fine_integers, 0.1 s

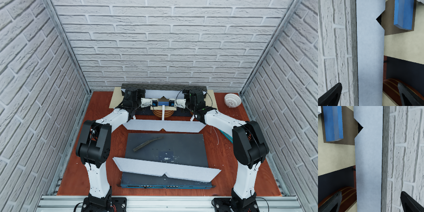R 531 -86 172, 85 27 -46, 48 -2 88, 87. L 538 147 167, 82 -33 -46, -48 2 -87, 87. Camera -118 64 890, 63 -1 -78, 0 -100 1
53110,-8593,17235,15004,17388,11988,8749,53785,14717,16736,-14552,18093,-12212,8747

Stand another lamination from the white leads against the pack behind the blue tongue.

49126,-8141,15962,17342,19232,10432,8842,49828,14435,16055,-16784,19936,-10612,8806
